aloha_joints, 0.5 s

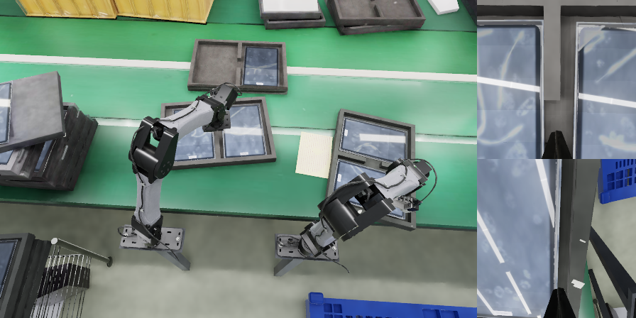R joints -57 83 56 -60 -1 46, 140 -462 73, 5 -3 -100, -97 22 -5, 0. L joints -29 116 89 -43 -15 -35, 429 79 69, 42 7 -90, 16 -99 -1, 0. Camera -195 -30 963, 47 2 -88, 6 -100 1
[-0.499, 2.022, 1.558, -0.748, -0.258, -0.619, 0.00, -0.993, 1.451, 0.985, -1.048, -0.012, 0.797, 0.00]

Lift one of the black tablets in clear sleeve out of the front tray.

[-0.501, 2.029, 1.559, -0.741, -0.256, -0.617, 0.00, -1.000, 1.458, 0.982, -1.053, -0.024, 0.789, 0.00]
